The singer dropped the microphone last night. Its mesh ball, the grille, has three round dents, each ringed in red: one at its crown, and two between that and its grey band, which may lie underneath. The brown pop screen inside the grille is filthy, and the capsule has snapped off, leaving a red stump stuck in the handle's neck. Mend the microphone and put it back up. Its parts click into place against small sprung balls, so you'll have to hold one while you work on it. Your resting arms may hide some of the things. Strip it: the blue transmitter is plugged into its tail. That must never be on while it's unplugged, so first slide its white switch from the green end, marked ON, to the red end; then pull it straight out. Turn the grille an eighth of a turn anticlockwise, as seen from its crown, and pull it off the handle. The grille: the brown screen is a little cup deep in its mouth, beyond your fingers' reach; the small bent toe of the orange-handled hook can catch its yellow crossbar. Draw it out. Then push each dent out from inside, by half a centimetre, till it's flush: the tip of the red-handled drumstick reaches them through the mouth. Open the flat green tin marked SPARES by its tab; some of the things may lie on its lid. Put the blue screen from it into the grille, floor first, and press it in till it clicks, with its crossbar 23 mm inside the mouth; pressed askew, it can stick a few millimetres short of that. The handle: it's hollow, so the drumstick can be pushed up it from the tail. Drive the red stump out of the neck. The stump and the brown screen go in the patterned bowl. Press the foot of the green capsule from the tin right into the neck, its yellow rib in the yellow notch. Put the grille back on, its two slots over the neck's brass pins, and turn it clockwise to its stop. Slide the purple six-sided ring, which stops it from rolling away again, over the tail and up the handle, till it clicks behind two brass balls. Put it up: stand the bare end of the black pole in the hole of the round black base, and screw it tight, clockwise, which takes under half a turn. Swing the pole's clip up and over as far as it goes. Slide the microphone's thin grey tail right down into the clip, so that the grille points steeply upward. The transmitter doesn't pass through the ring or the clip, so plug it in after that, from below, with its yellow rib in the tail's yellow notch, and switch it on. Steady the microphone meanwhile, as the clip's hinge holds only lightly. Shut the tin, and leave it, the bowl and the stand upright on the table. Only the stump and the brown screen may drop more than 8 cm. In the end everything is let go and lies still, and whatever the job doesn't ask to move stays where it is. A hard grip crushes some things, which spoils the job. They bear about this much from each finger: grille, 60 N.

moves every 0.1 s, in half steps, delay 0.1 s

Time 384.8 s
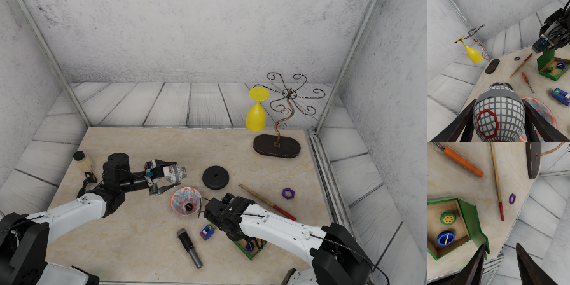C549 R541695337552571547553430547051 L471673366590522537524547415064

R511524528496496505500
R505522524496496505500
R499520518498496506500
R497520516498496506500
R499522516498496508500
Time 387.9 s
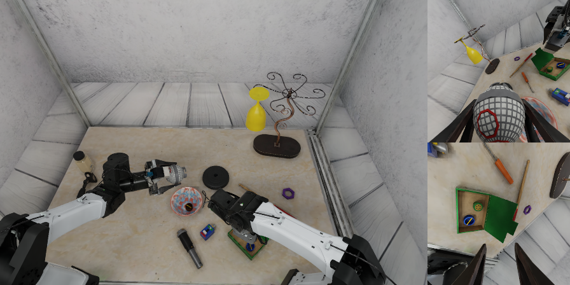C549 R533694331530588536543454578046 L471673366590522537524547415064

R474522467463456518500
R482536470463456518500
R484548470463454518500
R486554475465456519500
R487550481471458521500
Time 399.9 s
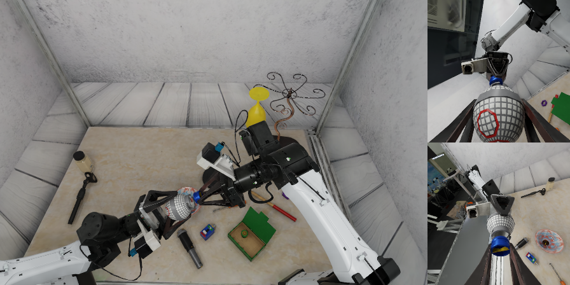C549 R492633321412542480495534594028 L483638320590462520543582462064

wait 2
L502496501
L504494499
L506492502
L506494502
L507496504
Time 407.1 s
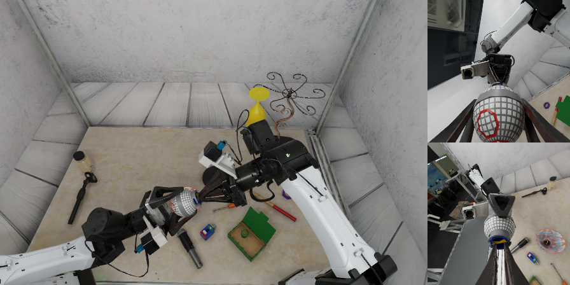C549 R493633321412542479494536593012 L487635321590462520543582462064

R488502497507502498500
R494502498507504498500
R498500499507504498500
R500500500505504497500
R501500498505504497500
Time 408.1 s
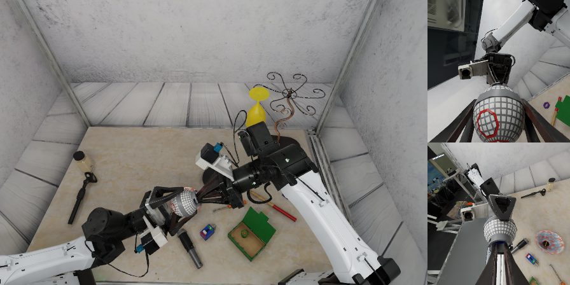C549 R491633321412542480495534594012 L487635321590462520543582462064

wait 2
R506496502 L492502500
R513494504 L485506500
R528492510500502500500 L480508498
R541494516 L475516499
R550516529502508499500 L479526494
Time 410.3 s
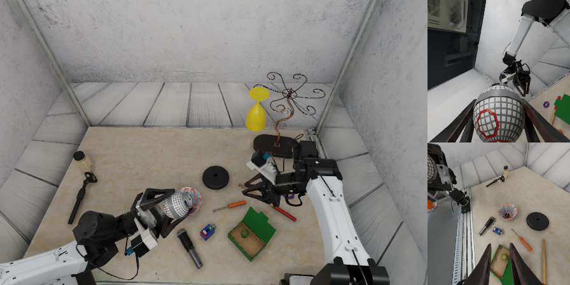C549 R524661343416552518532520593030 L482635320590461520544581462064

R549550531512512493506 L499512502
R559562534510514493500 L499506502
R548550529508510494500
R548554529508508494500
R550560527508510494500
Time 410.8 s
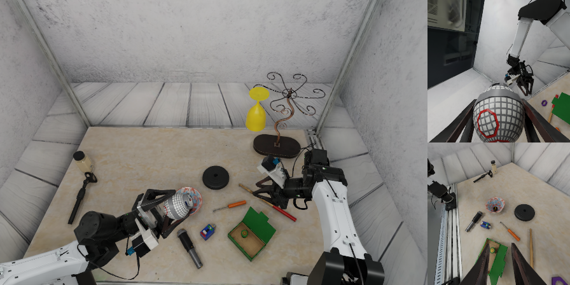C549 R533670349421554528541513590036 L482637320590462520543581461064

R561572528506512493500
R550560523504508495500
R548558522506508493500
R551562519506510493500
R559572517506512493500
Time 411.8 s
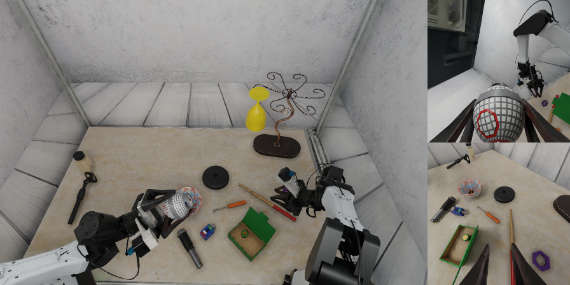C549 R553693356431558543556505583036 L482637320590462520543581461064

R541554502504506495500
R535546500504504495500
R532546497503504497500
R526542495
R521536494500502500500
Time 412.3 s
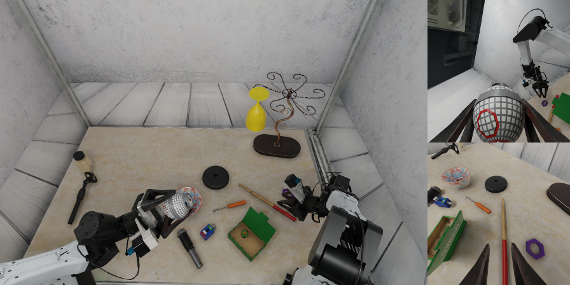C549 R561703357435559548560501580036 L482637320590462520543581461064

R516530494500502500500
R513528491
R513526491498502501500
R513528491
R512528489497504503500
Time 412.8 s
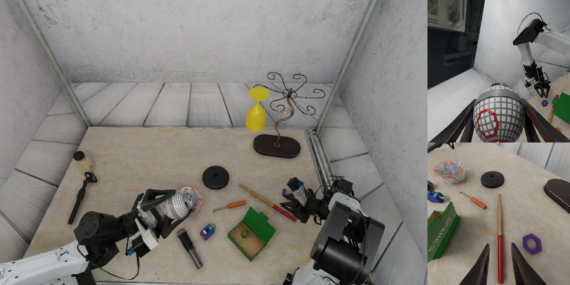C549 R564705357437559550561498579036 L482637320590462520543581461064

R508524488
R505518489
R502514492
R500514492
R501512490
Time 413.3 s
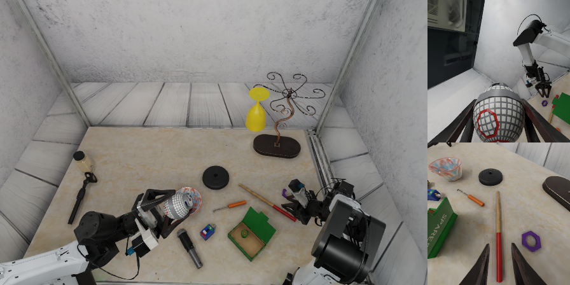C549 R565707357438560551562498578036 L482637320590462520543581461064

R499512489494500505500
R498510491495500503500
R496506493
R496504493
R497502495
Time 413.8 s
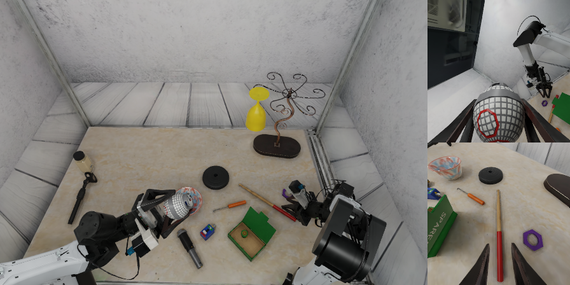C549 R565709357438560550562499578036 L482637320590462520543581461064

hold
hold
hold
hold
R491526508499504502500
R483546516501506502500
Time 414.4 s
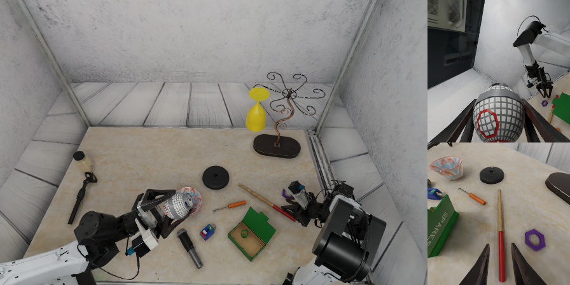C549 R565710356437560550562500578036 L482637320590462520543581461064

R485546516501508502500
R488540528504508499500
R496530536509508496500
R494530534507508496500
R496524528507506498500
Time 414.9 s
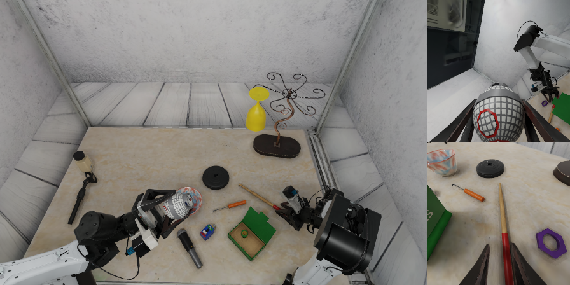C549 R561719356438559551565503576036 L482637320590462520543581461064

R498516527507506498500
R498514527507504498500
R496514522505502497500
R494512521
R494512519
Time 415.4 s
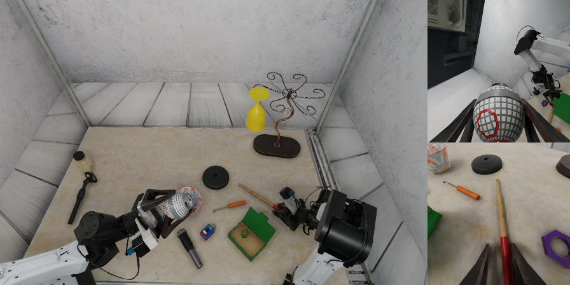C549 R560723358439559552567503575036 L482637320590462520543581461064

R495512517
R495512515
R497508512
R498508508
R499510504
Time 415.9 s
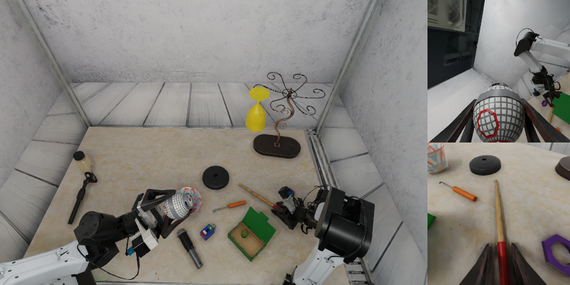C549 R560724360439558554567502575036 L482637320590462520543581461064

R497510503
R497510503
R499510502
R501510498
R501510496
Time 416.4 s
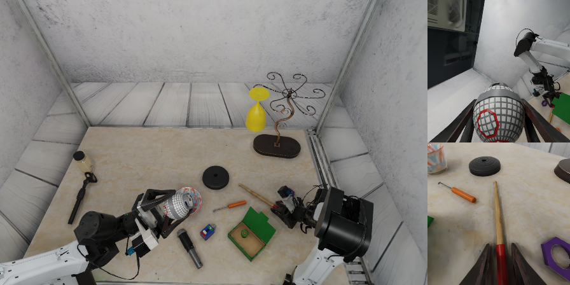C549 R559724361438557554567501575036 L482637320590462520543581461064

R501510496
R501510496497502497464
R501510496497500497464
R503508497497502497486
R505508497497502497488
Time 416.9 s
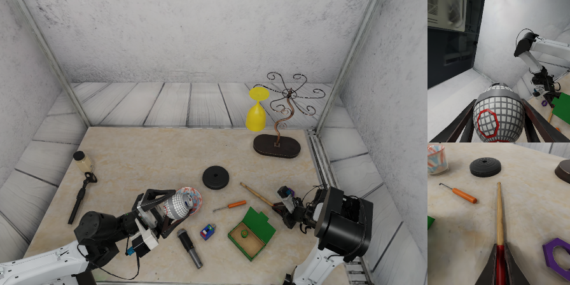C549 R559724361438556554566501575012 L482637320590462520543581461064

R505508497497502497488
R505508497497502497488
R505508497
R505508497
R505508497
R505508497
R505508497
R505508497
R505508497
R505508497
R503478497 L485506502507500510490
R503448497 L471512506515502519490
R504434499 L466514502519504522490
R494412507501494496490 L467530499521510527490
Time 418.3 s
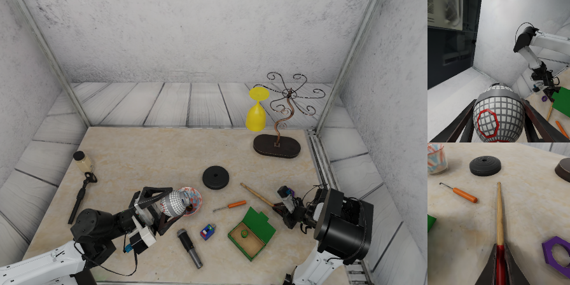C549 R559723360439559553567502574012 L479637322591465522541584464064

R483400514507486496490 L471552500524514532490
R478406512511484499490 L475554501520512531490
R467404505513478498490 L477566500521514529490
R459404498515474498490 L477576500521516529490
R450394500518468495490 L472590509521514529490
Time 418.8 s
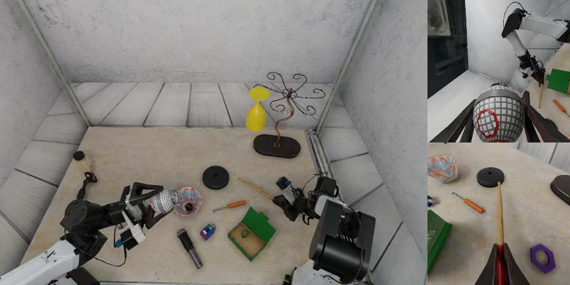C549 R556710361438561549562499579013 L471643327596477517527593475064

R462410501518476497490 L482572497517514522490
R462410495518476497490 L490566493515516519490
R460408486517474499490 L490558493518514516490
R451394483520468497490 L484564504520510516490
R462408489521476498490 L488554499515508513490
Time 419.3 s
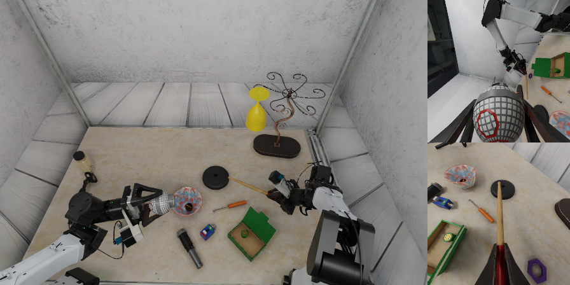C549 R549698361434562542548493587013 L467656331599489513513597480064

R460410480521474500490 L505534489512510508490
R455410468521472500490 L522516483510510503490
R448396466523466499490 L533512487506508502490
R445388459527464500490 L525508493506504502490
R446390451525464501490 L511500499506498500490
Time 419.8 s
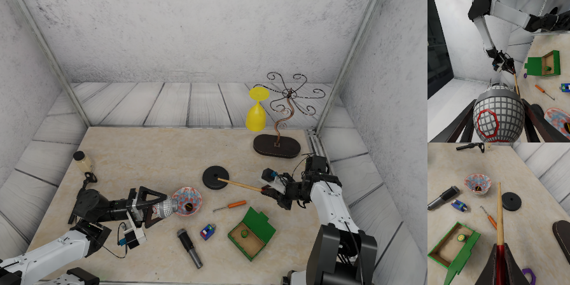C549 R541686357430562535532483593013 L470662330600493507508598483064

R446396442522466502490 L503496503506496500490
R455416454518474503490 L501496502
R457418448519472506490
R456418443521470506490
R452412436524466505490
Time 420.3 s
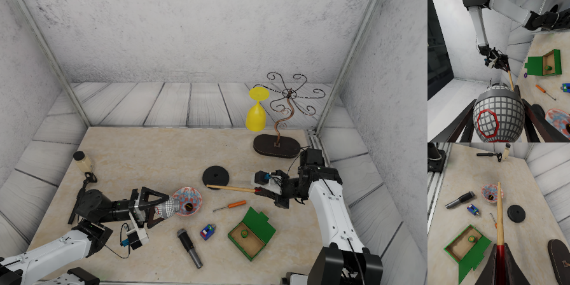C549 R534675350427563527514475596012 L471662331599493508508598484064

R461420449521474506490
R465426450519478508490
R468434453516482509490
R468436453516482509490
R475442464516486511490
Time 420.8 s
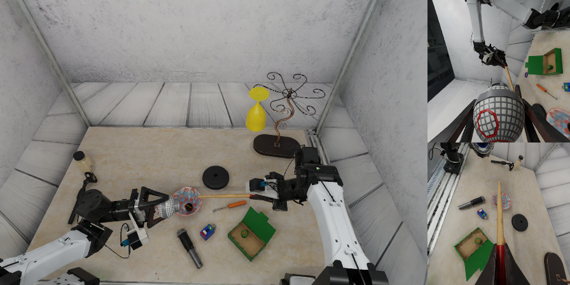C549 R528668342425563520500469595012 L470661331599493509508599485064

R478444469516488511490
R479446471514488510490
R477444470516488511490
R479444471516488511490
R479446471516490511490
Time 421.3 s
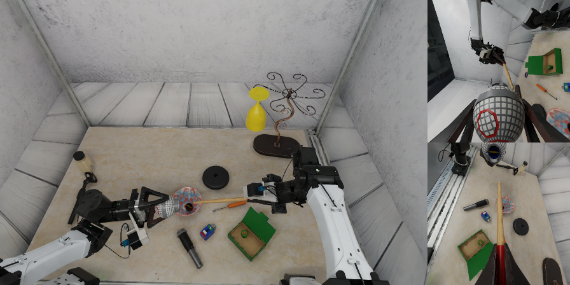C549 R526665338424563517494467594012 L471661331599493508508599485064

R479446473514490510490
R479446473514490510490
R484450477513492512490
R487456481511494512490
R488458484511494512490
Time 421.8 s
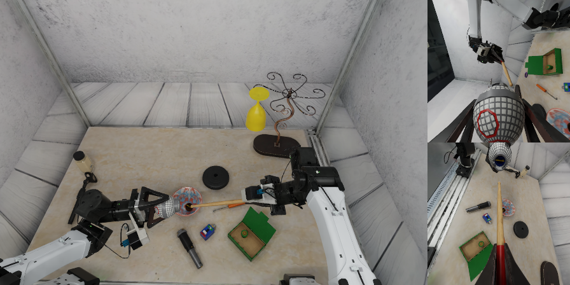C549 R524663335424563516491465593012 L471661331599493508508599485064

R487458486511496512490
R489458486511496512490
R489458486511496512490
R489462488509496511490
R492474491506496508490
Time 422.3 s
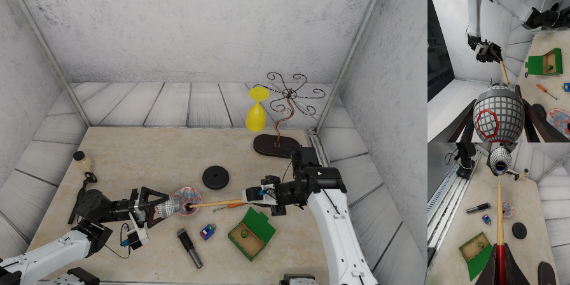C549 R524660334422561517491462592012 L471661331599493508508599485064

R495488496503498505490
hold
hold
hold
hold
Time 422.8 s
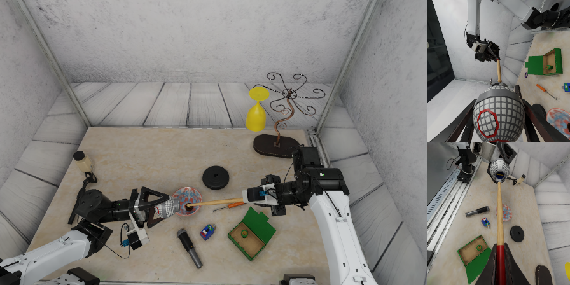C549 R523658333420558517491460591012 L471661331599493508508599486064

L504498499
L509498498
L513496498501498498490
L515498500
L514498502499494498490
L513498506499492498490
L508498507498494499490
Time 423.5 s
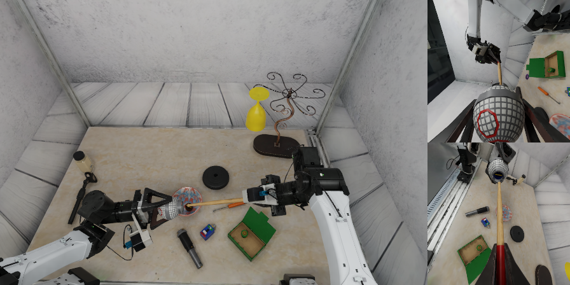C549 R523658333420558517491460591012 L473660329599492508509599486064

L502500509
L500500508
L498502506
L501504504
L499504504
L499502502
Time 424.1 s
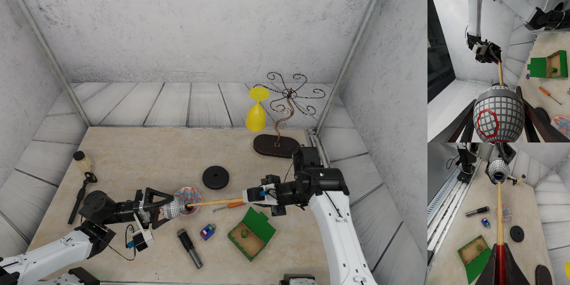C549 R523658333420558517491460591012 L474660330599492509509598485064

hold
hold
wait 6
L506500502
L510500501
L515500505
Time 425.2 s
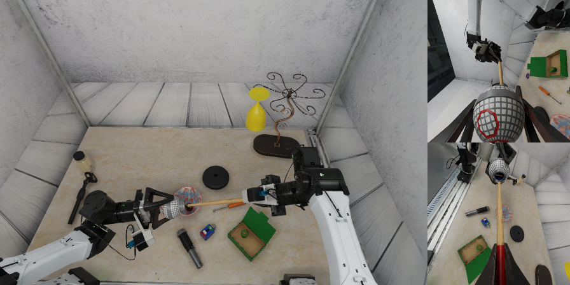C549 R523658333420558517491460591012 L474660330599492510509598485064

L517502505
L518502509
L516502509500496500490
L516500509
L517502507
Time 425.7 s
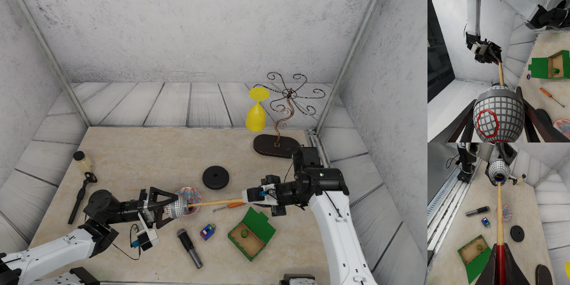C549 R523658333420558517491460591012 L477660330599492510509599485064

L520500510
L522500509
L522498509
L522500509
L522500509
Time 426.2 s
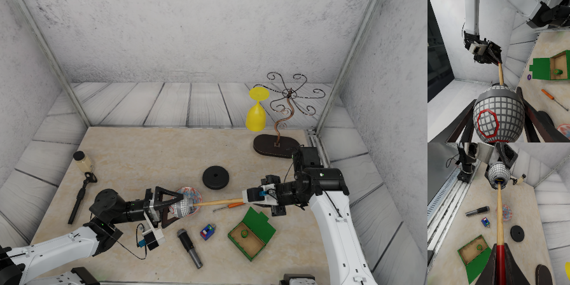C549 R523658333420558517491460591012 L481660331599492510509599485064

L523498507
L517498507
R497498497499498504490 L511498505
R493496496498498506490 L508496502501500498490
R490494493498496508490 L508496500
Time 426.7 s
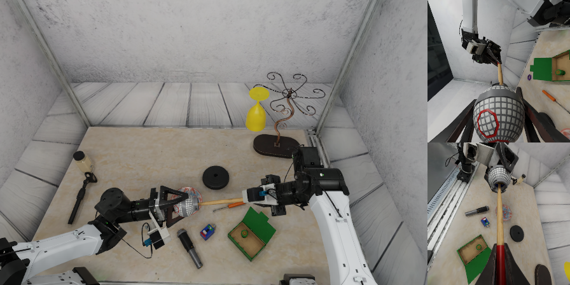C549 R523658333420558517491460591012 L484660331599493511509598485064

R488490492497494510490 L509496498
R488490492497496510490 L509494498
R488490492497496510490 L506496500
R490490493498496508490 L504498501
R490490493498496508490 L504498501
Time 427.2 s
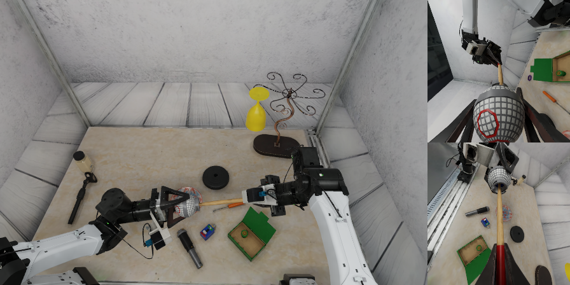C549 R522658333420558517490460591012 L485660331599493511509598485064

R490490493498496508490 L504498501
R492490493498496508490 L504498501
R492490493498496508490 L504496501
R490490493498496508490 L502496501
R495494496498498506490 L499496504
R498496499499500504490 L494496505
R502498501499502502490 L492494506
R505500504500502500490 L491494504
R505500504 L491494502
R505500504 L494496500
R503500503 L488496497
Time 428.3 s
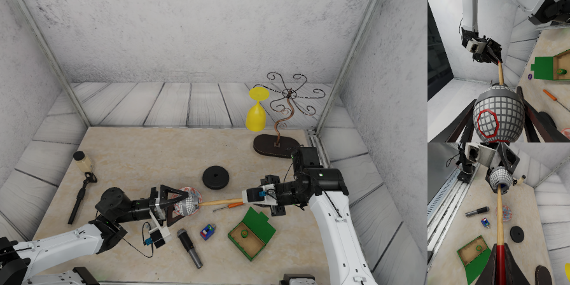C549 R522658333420558517490460591012 L484660332599493512509598485064

R503500503 L483496495
L479498494
L478498491
R504502501 L476504491
R506504502 L473508492
